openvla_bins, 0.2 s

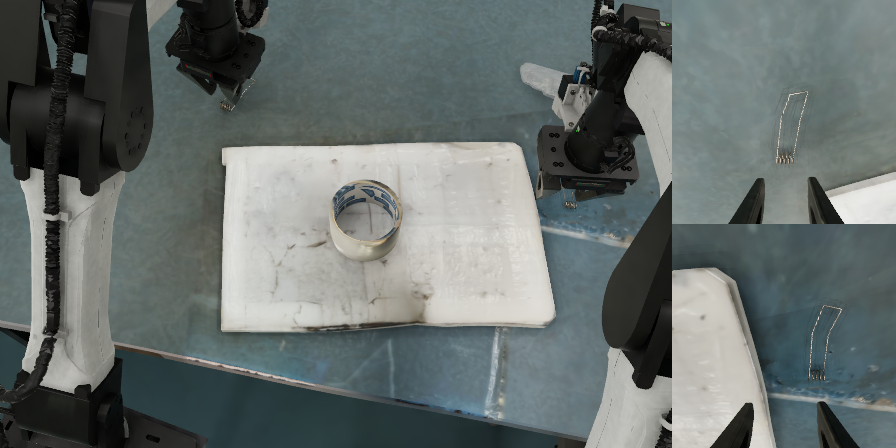R 276 -40 778, -5 45 89, 100 6 2, 45. L -146 -174 827, -5 43 90, 92 38 -13, 31. Camera 719, 4 -43 -90

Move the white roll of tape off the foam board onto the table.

107 127 117 128 127 128 123 128 128 128 128 128 128 85
